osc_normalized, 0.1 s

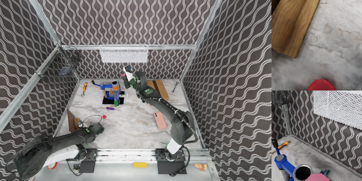R 436 17 350, 75 64 -19, 65 -76 0, 22. L 167 319 22, 49 51 -71, 72 -70 -2, 55. Camera -105 -61 883, 62 0 -79, 0 -100 1

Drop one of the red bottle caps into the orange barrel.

[0.000, 0.000, 0.000, 0.000, 0.000, 0.000, 0.76, -0.004, 0.004, -0.023, 0.000, 0.000, 0.000, -0.19]
